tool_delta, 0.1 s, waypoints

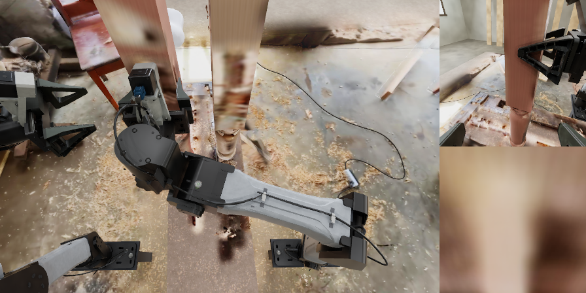R -111 354 293, -7 -1 100, 100 0 7, 70. L -262 389 262, 91 11 39, 39 0 -92, 92. Camera 728, 0 90 43, 100 0 0

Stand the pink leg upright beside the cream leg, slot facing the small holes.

R488496500501498499485 L497498500498500499501
